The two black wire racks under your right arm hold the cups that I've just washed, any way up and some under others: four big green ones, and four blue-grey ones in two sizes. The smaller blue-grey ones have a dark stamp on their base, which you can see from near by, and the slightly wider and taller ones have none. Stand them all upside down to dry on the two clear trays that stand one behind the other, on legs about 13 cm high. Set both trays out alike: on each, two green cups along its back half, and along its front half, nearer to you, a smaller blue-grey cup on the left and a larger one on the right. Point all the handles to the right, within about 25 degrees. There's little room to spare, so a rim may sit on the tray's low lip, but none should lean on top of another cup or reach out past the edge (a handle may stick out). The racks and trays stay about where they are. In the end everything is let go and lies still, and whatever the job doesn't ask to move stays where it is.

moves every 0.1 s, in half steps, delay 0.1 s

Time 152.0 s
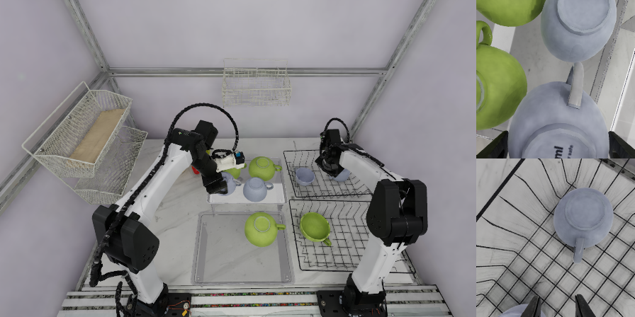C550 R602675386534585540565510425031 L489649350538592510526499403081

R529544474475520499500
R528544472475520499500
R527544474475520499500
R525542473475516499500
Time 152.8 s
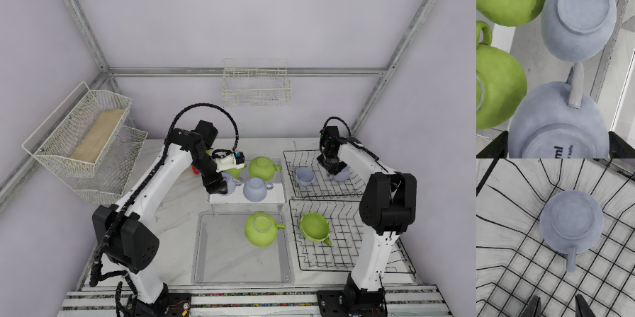C550 R606678387538588530555504417031 L489649350538592510526499403081

R512532473484506498500
R512532473484506498500
R512530473484506498500
R512530473484506498500
R512530473484504498500
R512530473484504498500
R512530473484504498500
R512530473484504498500
R512530473484504498500
R511530476484504498500
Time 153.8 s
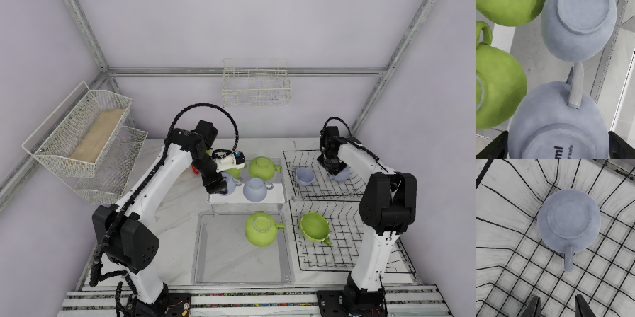C550 R606678386538588528555503416031 L489649350538592510526499403081

R507526481487504500500
R502516488492502499500
R500502494
hold
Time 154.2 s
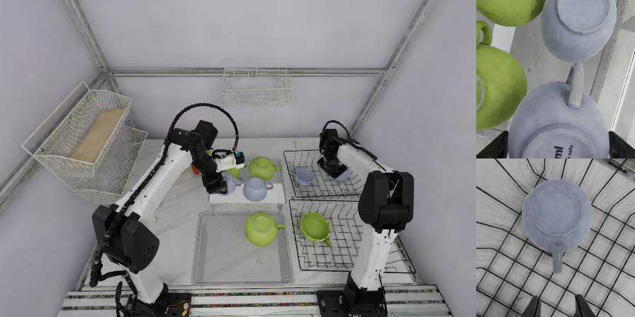C550 R607682384539589523554498416031 L489649350538592510526499403081

hold
hold
hold
hold
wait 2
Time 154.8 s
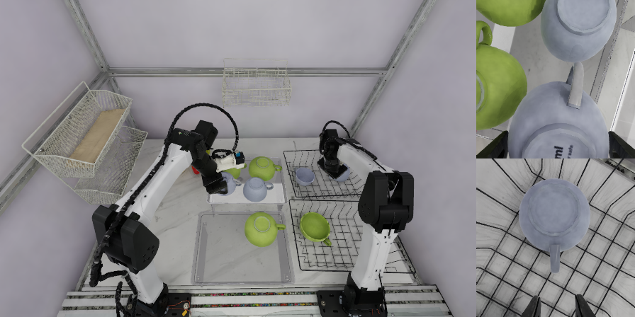C550 R607682383539589522553497415031 L489649350538592510526499403081

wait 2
R504516506501498496500 L497514501499496502490
R509534510500498494500 L494526500499490502490
R513548511501496492500 L491536501499486504490
R515562510498496493500 L493534506499484502490
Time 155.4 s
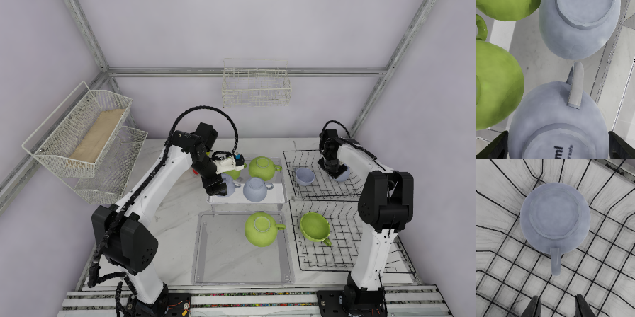C550 R608683384540589523553498415031 L488652349537592509528498404081

R513552505496496494500 L498518512502486501490
R514544507498496495500 L500514513504488500490
R517536506 L498514510504490500490
R518532504 L497514508502492501490
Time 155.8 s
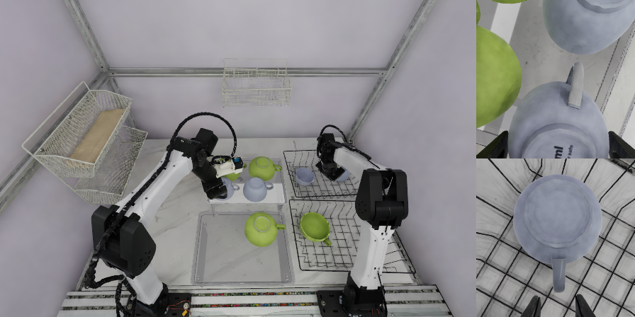C550 R609689386542588522553496415031 L487656349536593511533498406081

R516534502 L499512508502494501490
R515536499 L501512509
R513536499 L500516506
R510532497 L500510504
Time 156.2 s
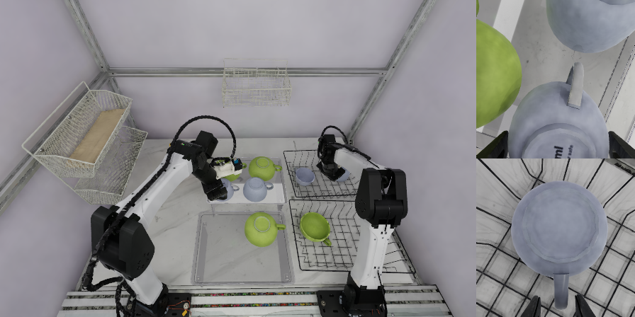C550 R611691387543587523553496415031 L487658349535593512535499406081

R508528496 L502508507
R504524495 L502508507
R505522493 L500508504
R505520493 L501504503
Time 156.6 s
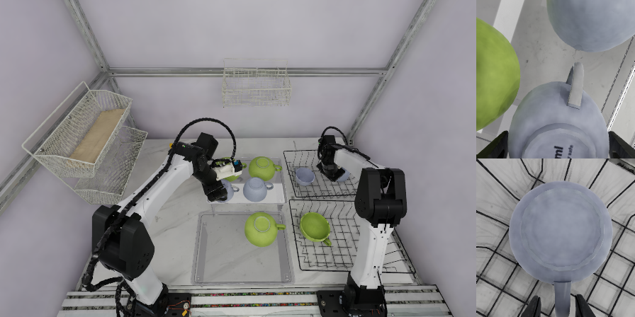C550 R612692388543587523553496415031 L487660349535593512535499406081

R503522491
R503520491
R503520491
R503520491
R503520491
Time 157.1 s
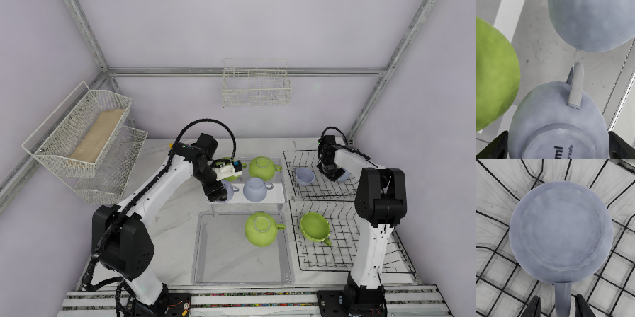C550 R612692388543587523553496415031 L487661349535593512535499406081

R503520492
R505520493
R505520493
R505518493
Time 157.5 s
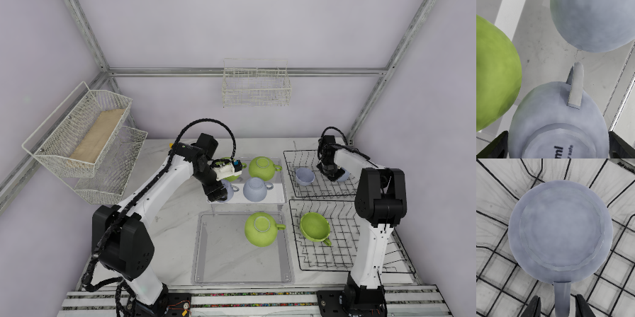C550 R612692387543587523553496415031 L487661350535593513536499407081

R505518493
R505520493
R505520493
R505518493
R505518493
R505518493
R505520493
R505520493
R503518492
R502514494
R502514494
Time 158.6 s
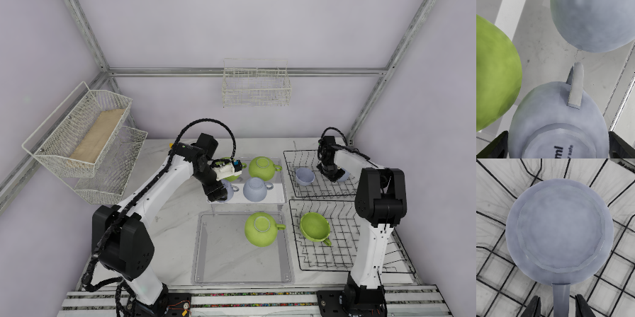C550 R612693387543587523554496416031 L487661350535593513536499407081

R502514494
R502514494
R502514494
R502514494497498501469 L500500500500498500514
R502514494497498501469 L500500500500498500509
R502512494497498501488 L500500500500498500508
R501512492496498500490 L498506499
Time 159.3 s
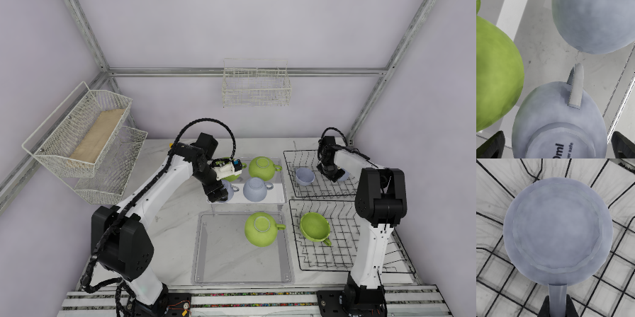C550 R612693387543587523554496416011 L487660350535592514536500407089

R501512492496498500490 L496510499
R501512492496498500490 L497512497
R499482491 L494488493
R499450491 L488464491
R491418484496490500490 L481440482497500497500
R486388480497486501490 L477424476501498492500
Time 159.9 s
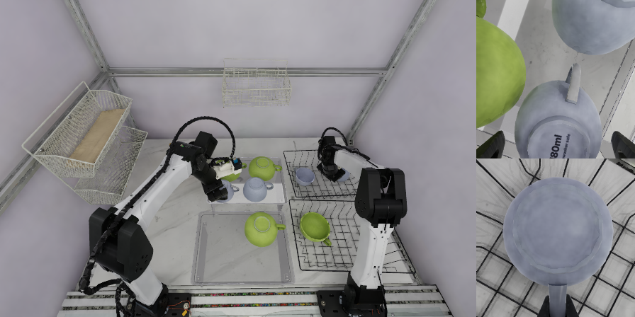C550 R612693386543588521554493416011 L487657350536592515537501407089

R471360474506474502490 L468422454503496482460
R458336469512464502490 L465416438506496472460
R462360482515470501490 L478442449502500477460
R450380467510464502490 L480452439502500473479
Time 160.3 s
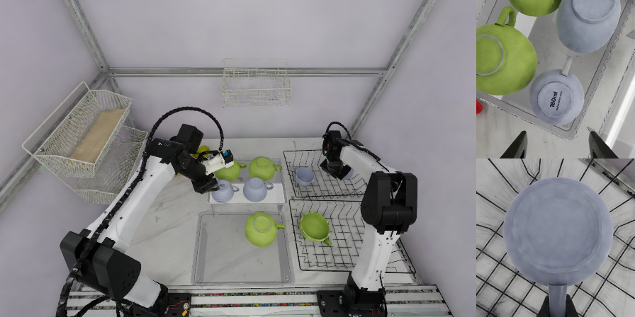C550 R611682382541589521561491421011 L482644346541588522541504409051

R440404454503456503490 L482456438502500467488
R432406436499448504490 L474446426505496459500
R426388434505442504490 L473422424513496454500
R425380438509440505490 L479412424516498451500
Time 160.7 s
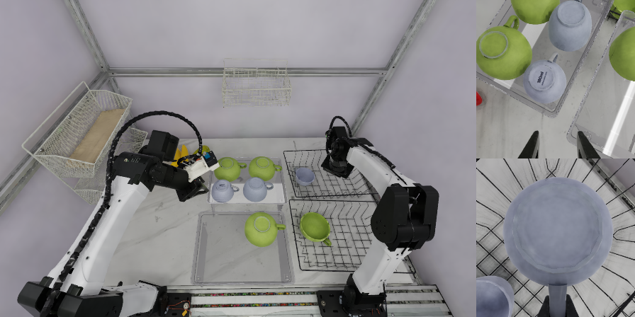C550 R604669375536589528574491433011 L476635336552581529545503411030

R426388436509440505490 L480416427515500448500
R427406439505442504490 L495452451504504461500
R429422438503444503490 L508484473495508475500
R443440451503454503490 L518506492488512485500
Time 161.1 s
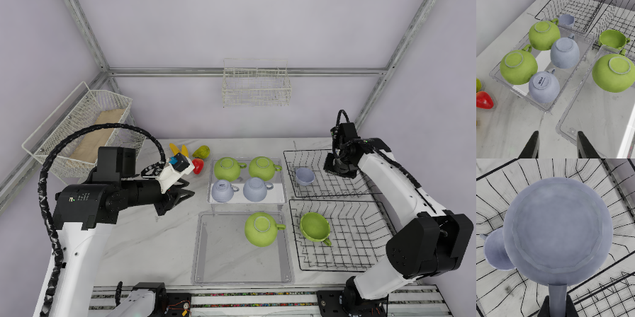C550 R594653364524589538591493458011 L469619325565561545553506415030

R444440449504454506490 L515516501488510491500
R440436448504452506490 L512514502489508494500
R446442456506460507490 L512514502491508495500
R440438450508456507490 L509514503491508495500
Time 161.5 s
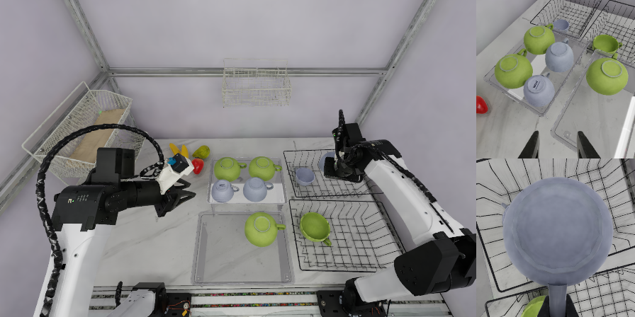C550 R587647357516590540597492478011 L470618324568559543551504414030

R438436447510454508490 L509514503491508495500
R446442456510460508490 L509512505491506495500
R442440451510456508490 L509514503491506497500
R437442447508452507490 L509514505491506497500
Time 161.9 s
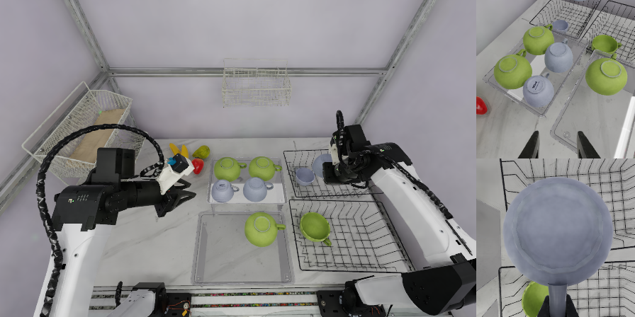C550 R581642349507591541600493497011 L470618324568559543551504414030

R445448458510460508490 L507514505491506497500
R441444452511456510490 L507514505491506497500
R438440447510454512490 L507514505491506497500
R427438437510446512490 L509512505491506497500
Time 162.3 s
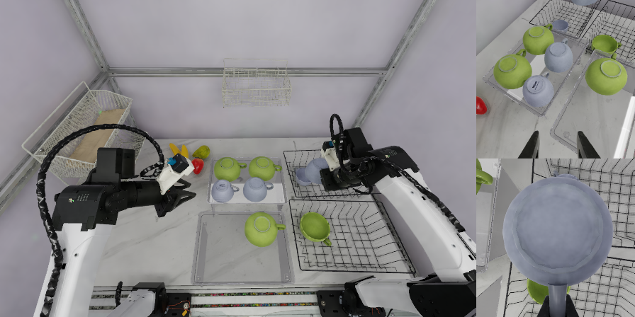C550 R574640342500592539598493516011 L470619324568559543551503414030

R419438430510440512490 L509512505491506495500
R420442428512440515490 L507510505493506495500
R423446427512440515490 L506504500495504496500
R425452427510440514490 L506506500495504496500
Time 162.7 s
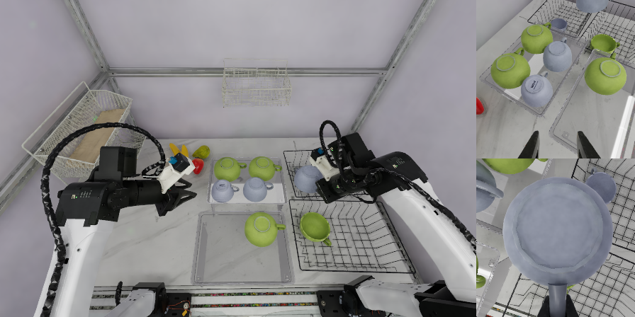C550 R565636332489592537591495542011 L471620324569560541550501414030

R423460427508440514490 L506506500495504496500
R423468427507440515490 L506506500495504496500
R423472425507440515490 L506506500495504496500
R426480423505442517490 L506506500495504496500
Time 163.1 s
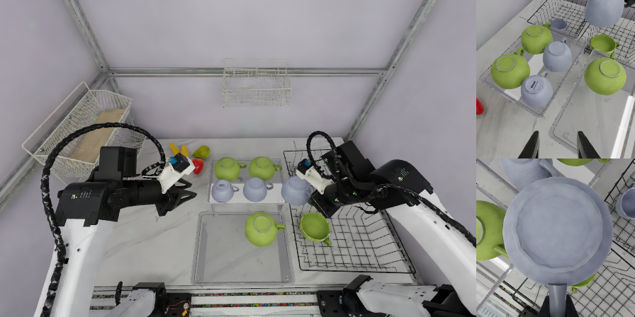C550 R555634322478592532575496566011 L471619324569560541550501413030

R427490420503442516490 L506506500495504496500
R427498420501442515490 L506506500495504496500
R425500421501442515490 L506506500495504496500
R424500423500442517490 L504506501496504499500
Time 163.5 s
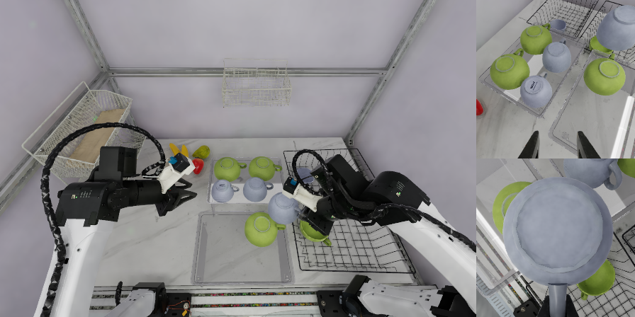C550 R546636310470593522554497584011 L471619324570559540550501413030

R423502427501442520490 L502506501
R438492449503458520490 L502504501
R438496449502458522490
R435500446502456522490
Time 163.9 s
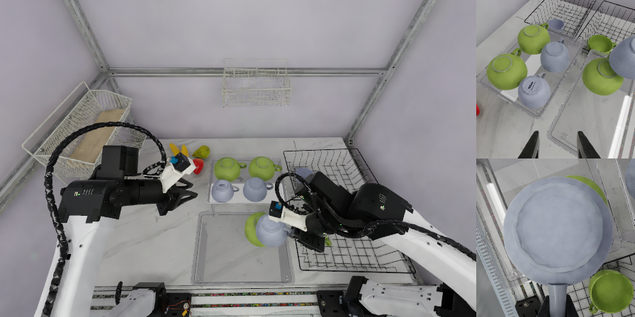C550 R539641301467594512531499595011 L471620324570560539549500413030

R441500452502462522490
R443504451501464522490
R446502461500470523490
R448506462500472523490
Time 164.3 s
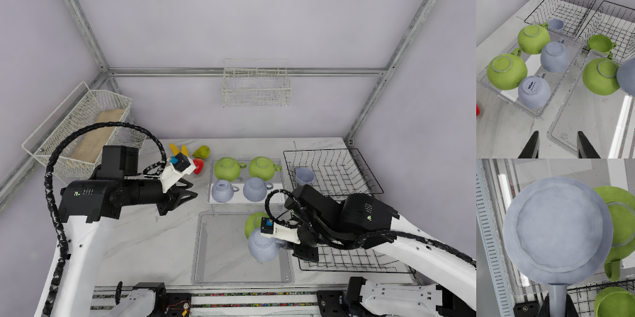C550 R534645295465594506517500599011 L471620324570560539549500413030

R453496466500476523490
R458494474500480523490
R465492480500484523490
R469494480499486521490
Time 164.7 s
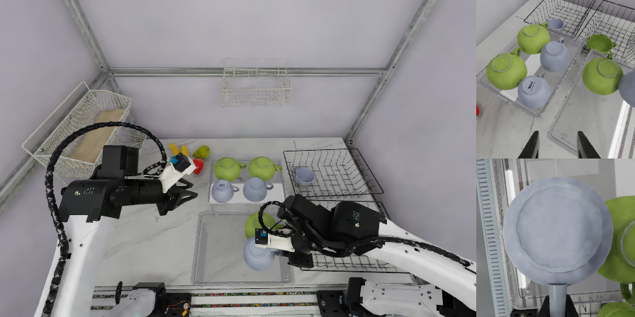C550 R530650292464593503507500600011 L471620324570560539548499413030

R473494481497488518490
R475494482497490518490
R477496483498492516490
R478498483498492516490
